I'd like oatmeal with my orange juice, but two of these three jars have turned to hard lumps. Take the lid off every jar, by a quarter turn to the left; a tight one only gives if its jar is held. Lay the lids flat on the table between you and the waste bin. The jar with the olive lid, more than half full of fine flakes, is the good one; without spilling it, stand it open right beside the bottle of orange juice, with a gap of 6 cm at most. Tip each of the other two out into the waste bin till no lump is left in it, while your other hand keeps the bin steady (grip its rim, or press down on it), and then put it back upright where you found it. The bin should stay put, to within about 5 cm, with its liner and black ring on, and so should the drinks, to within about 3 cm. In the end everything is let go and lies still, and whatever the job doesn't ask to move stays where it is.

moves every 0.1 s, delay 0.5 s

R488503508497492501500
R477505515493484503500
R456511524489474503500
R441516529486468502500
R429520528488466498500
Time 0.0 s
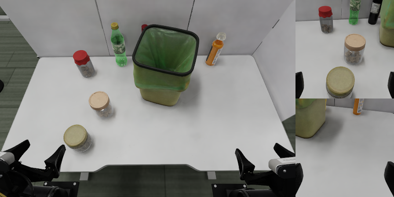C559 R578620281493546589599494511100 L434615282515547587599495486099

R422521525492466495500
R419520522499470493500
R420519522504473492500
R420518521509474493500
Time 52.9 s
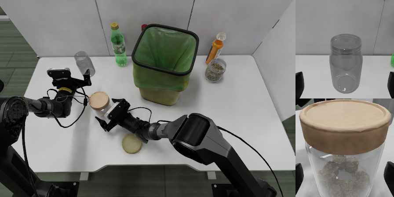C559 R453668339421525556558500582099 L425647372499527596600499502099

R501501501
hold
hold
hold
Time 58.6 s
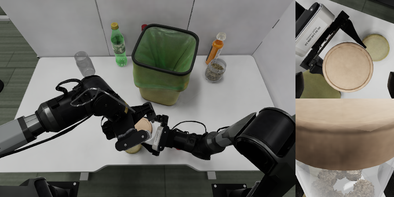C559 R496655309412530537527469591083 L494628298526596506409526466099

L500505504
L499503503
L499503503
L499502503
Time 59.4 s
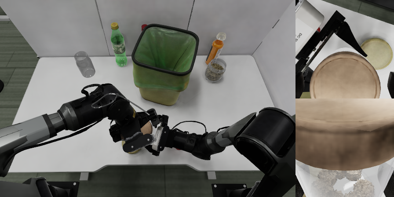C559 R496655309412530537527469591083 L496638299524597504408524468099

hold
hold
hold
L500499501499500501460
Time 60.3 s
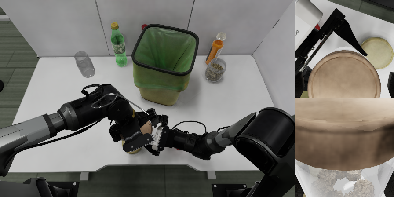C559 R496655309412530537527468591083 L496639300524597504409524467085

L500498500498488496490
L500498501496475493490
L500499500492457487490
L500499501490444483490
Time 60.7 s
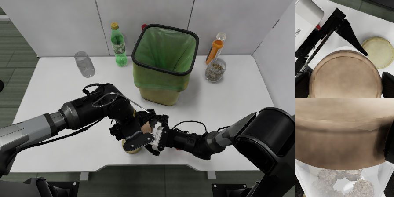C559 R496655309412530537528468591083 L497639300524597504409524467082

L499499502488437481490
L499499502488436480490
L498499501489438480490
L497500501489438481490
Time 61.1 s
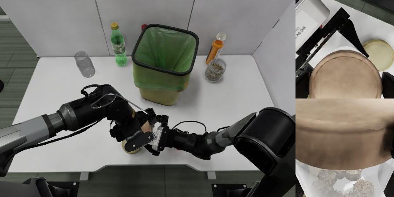C559 R496655309412530537527468591083 L497638300528596506417528451082

L497500500490445483490
L496500500491451485490
L494490496495469491490
L493480492498485496490
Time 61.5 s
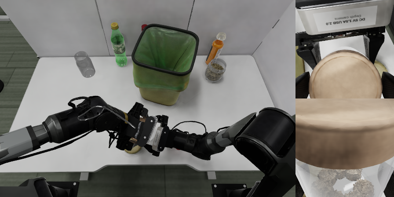C559 R496655309412531536527468591083 L498638300540590520478530407082

L491475490500495500490
L493473489
L497480493
L501486496
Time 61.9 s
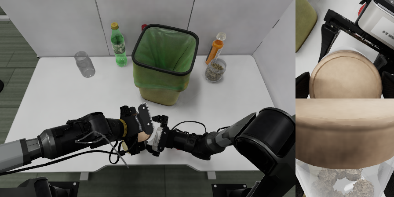C559 R496655309412531536526468591083 L498637301539586533532521408082

L502492498
L502494499
L502493499
L502493499501501497490
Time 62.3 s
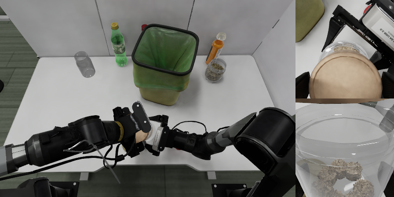C559 R496655309412530537527468591083 L495631298536586535540520411082

L502494500
L502496500
L502498500
hold
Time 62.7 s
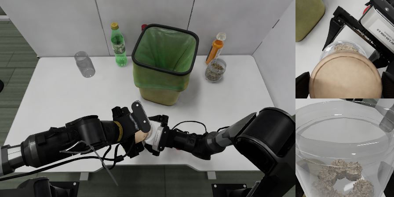C559 R496655309412530537527468591083 L494630298536586535540520411082

hold
hold
hold
hold
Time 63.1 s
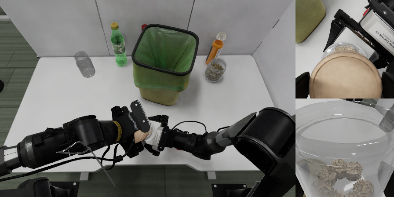C559 R496655309412530537527468591083 L495629298537586536540520411082

hold
hold
R512492508500507498490
R525485515500514496490 L501500500501500501490
R546478518496523495490
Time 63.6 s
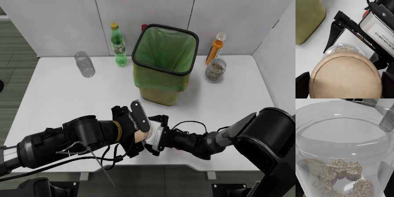C559 R496655309412530537527468591083 L495629298538585536540520410082

R561476519493529495490
R573480511488532498490 L509514504497499502490
R578484503485533500490 L518528507493498504490
R578491489481532505490 L527548511487496506490
R575493480480531510490 L531564512484494508490
R554478487489522512490 L530572512483493508490
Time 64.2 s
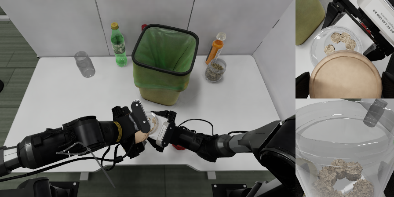C559 R507646314422533554544468584083 L495628297538585536540520410082

R532460497499513512490 L527575512484493508490
R509441511512504507490 L519571510487494506490
R496429521520499503490 L513565507489494504490
R489424529524496497490 L506551504493496502490
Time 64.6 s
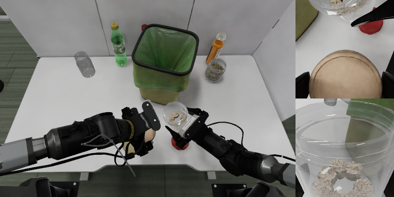C559 R533639313445539573574484565083 L503641300532591527541513410082

R487424532525495493490 L503540503496497501490
R485430540523495490490 L501528503
R483439547520496487490 L499522501
R481452557517497484490 L497515500
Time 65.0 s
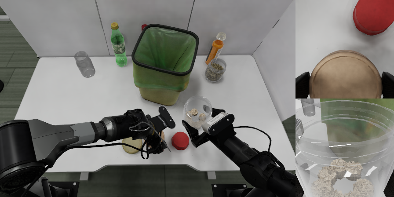C559 R540624314449529581583491555083 L511665302522596514547502412082

R481461565515498482490 L495510499
R482473571512498482490 L494507499
R483480575510499482490 L494506499
R484485576510499482490 L494506499
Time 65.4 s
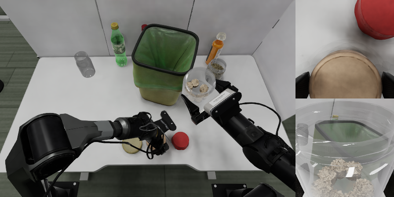C559 R537602325447512584579472554083 L512674303522597512549500413082

R486487577511500482490 L494506499
R489487572513500483490 L495505499
R491487568514500484490 L497504499
R495489555512500486490 L498502499
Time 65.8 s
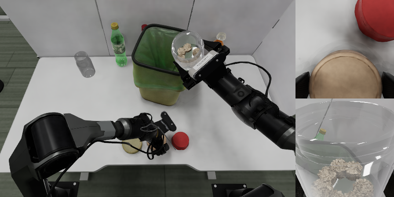C559 R529588350446508584569447549083 L513676303523597512549500413082

R496489544511500488490 L499502499
R499492525507501493490 L499502499
R501494512504501497490 L499501499
R502495505 L499501499
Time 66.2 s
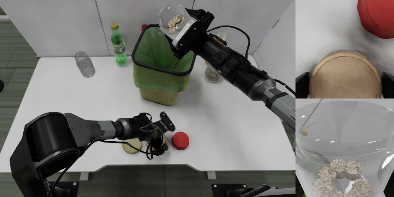C559 R524584375446506584557429542083 L512677303522597512549499413082

R503495504
R503495503
R503495503
R503497503
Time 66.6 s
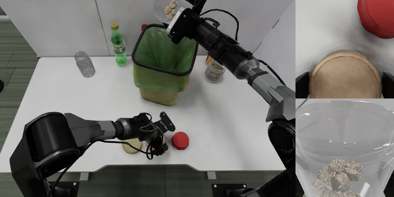C559 R522583385445505584550421537083 L512677303522597512549499413082

R503498502
R503501502
R502501501
hold
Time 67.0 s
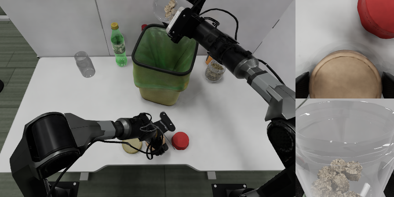C559 R522582385445504584549421536083 L512677303522597512549499413082

hold
hold
hold
hold
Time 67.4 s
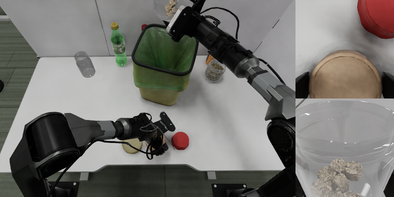C559 R523581386446503584549420535083 L512677303522597512549499413082

L499501500500500501518
L499501500500500501518
L499501500500500500515
L501497502
L503496502
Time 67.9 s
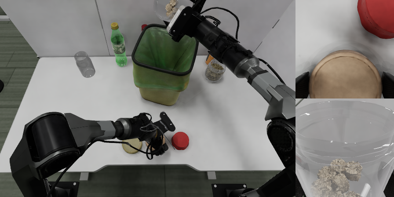C559 R523581386446504584549420535083 L512677303522597512549499413082

L503496502
L503496502
L502481504
L502465506501499499500
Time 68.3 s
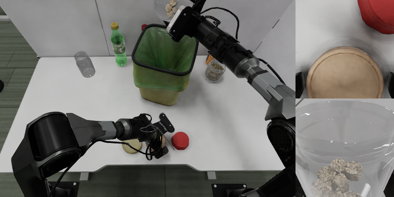C559 R523581386446504584549420535083 L511678303520597511549499413099

L499446513503495497500
L496433520504491495500
L490431530505486494500
L486432538506482493500
L482435542508480492500
L481435544509480491500
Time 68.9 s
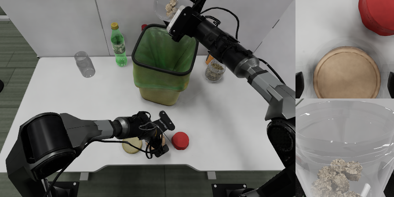C559 R523581386446504584549420535083 L511670304521597512551500414099

L480434543509480489500
L480433542510480488500
L480432541510480487500
L480432541511479487500
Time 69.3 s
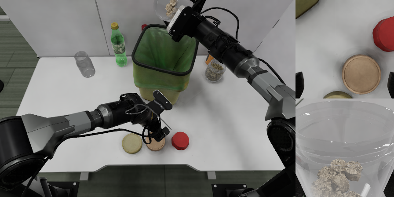C559 R523581386446504584549420535083 L508648315526594522566500425099

L479437546513480489500
L479442551514480490500
L479454558515482494500
L480465562515484498500
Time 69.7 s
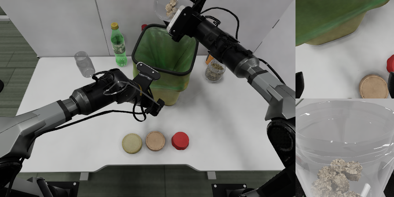C559 R523581386446504584549420535083 L502627330531587538581497442099

L484480557513487502500
L487488550512489503500
L493493531508494502500
L498494516505497501500
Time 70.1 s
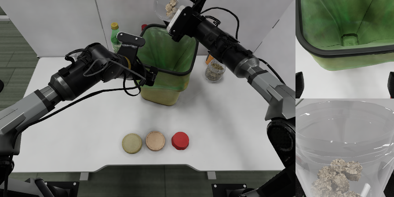C559 R523581386446504584549420535083 L496607347530576558592493461099

L501495507503499500500
L502495505
L502496504
L502496503
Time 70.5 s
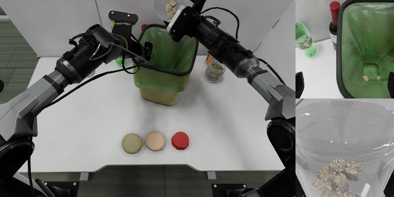C559 R523581386446504584549420535083 L491604361521570568596499472099

L501497503
L501498502
hold
hold
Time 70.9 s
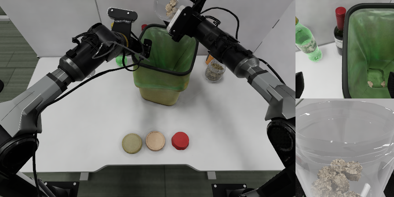C559 R523581386446504584549420535083 L491603364519569570596500474099

hold
hold
L501508506498501500460
L502516511496501500460
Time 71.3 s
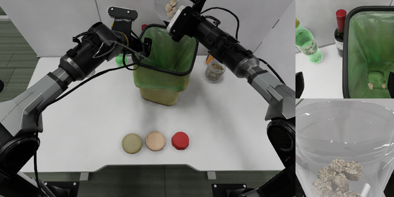C559 R523581386446504584549420535083 L491603365519568571597501474099

L504525516494502501460
L504530518493502501471
L504526516494502501484
L504521512495502501495
L502511506497501501500
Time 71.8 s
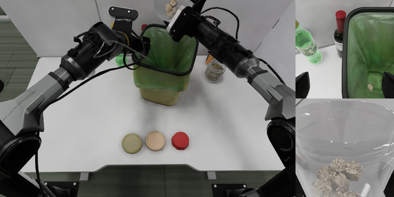C559 R523581386446504584549420535083 L491604366519568571596501474066

L501505501
L499502499
L499501498
L499502498
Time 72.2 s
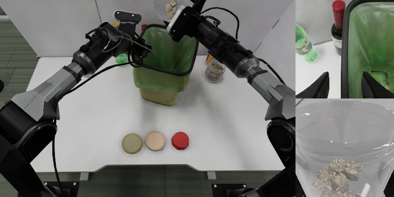C559 R523581386446504584549420535083 L493613372519573566596500472037

L498503497
L498502498
L499502498
L499501499
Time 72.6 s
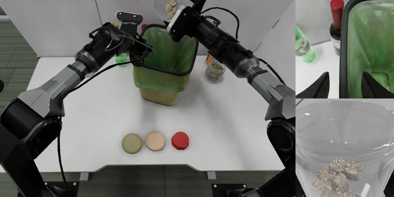C559 R523581386446504584549420535083 L493614373519573566596500472037

hold
L500501499500500500495
L500501499500500500495
L500501499500500500492
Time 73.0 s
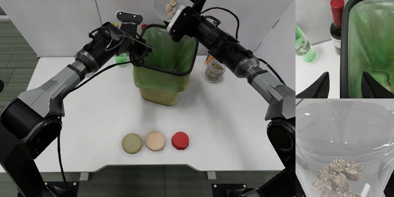C559 R523581386446504584549420535083 L493614373519574565596500472037

L500500499500500500492
L500500499500500500492
L500499499500500499492
L500499499500500499492
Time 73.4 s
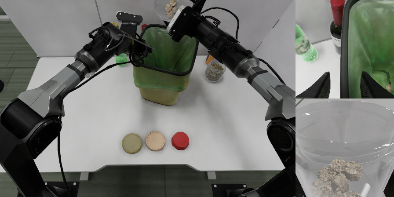C559 R523581386446504584549420535083 L493615373519574565596500472033

L500499500500500500492
L500498500501500500492
L500498500501500500494
L500498500500500499495
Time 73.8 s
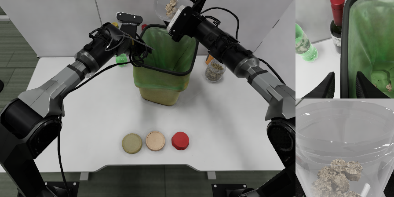C559 R523581386446504584549420535083 L493615373519574564596500472021

L500497501501500499495
L501498500501500500495
L501498500501500500495
L501498500500500500506
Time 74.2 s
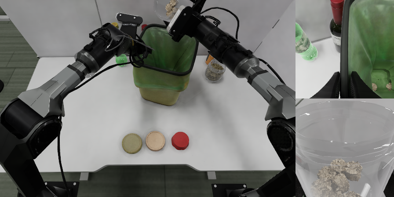C559 R523581386446504584549420535083 L493616372519575564596500472010

L500498501
R500500500504500491490 L500498501
R501500501509500483490 L500498501
R501500501517500471490
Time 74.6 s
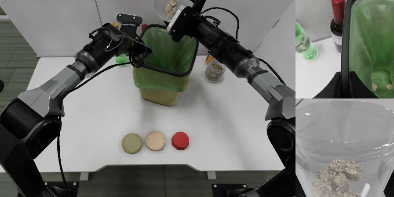C559 R523581386446504584549420535083 L492616372519575564596500472009

R500500500523499463490
R500500500526499459490
R500500500526499459490
R500499500527499459490
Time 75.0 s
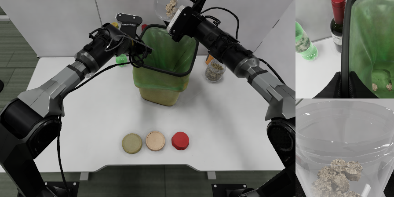C559 R523581386446504584545417533083 L492615372518575564596500472009

R500499500527499459490
R499499500527498459490
R499500499527498459490
R498500499527498459490
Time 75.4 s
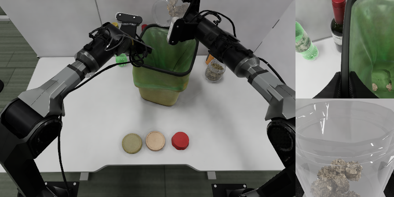C559 R523581386447506585504401509083 L492615372518575564596500472009

R499500499527498458490
R499501500526498459490
R499501500526498459490
R499501499524498462490
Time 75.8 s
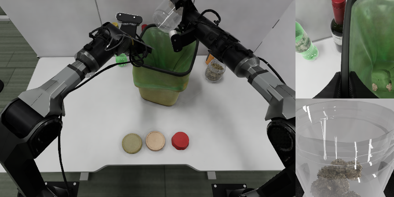C559 R523581385448505585459411481083 L492615372518575564596500472009

R499501500522498465490
R499501500515499477490
R499500500508499488490
R500500500504499495490
